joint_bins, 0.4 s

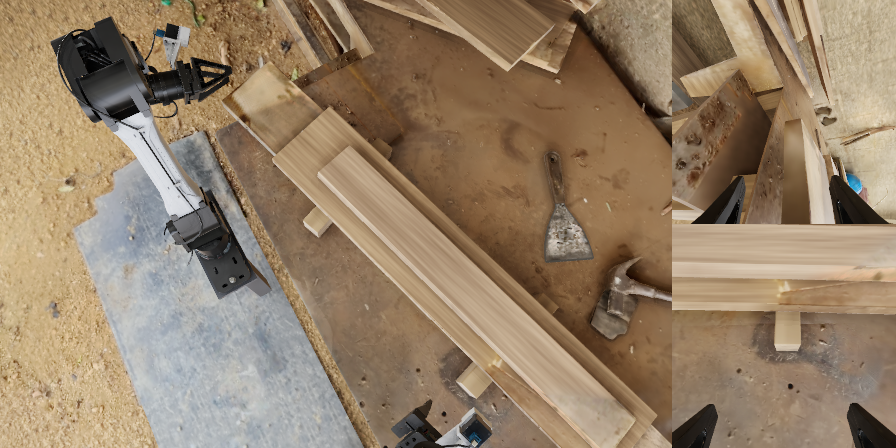R joints 44 45 32 -37 19 21, 207 -184 139, 66 20 -73, 29 -96 0, 93. L joints 88 124 67 -63 77 51, 177 596 73, 97 -16 -20, 13 -37 92, 63. Camera 106 5 1004, 12 22 -97, 87 -49 0

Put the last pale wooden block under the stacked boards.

128 128 128 128 128 128 254 128 127 127 131 128 125 172
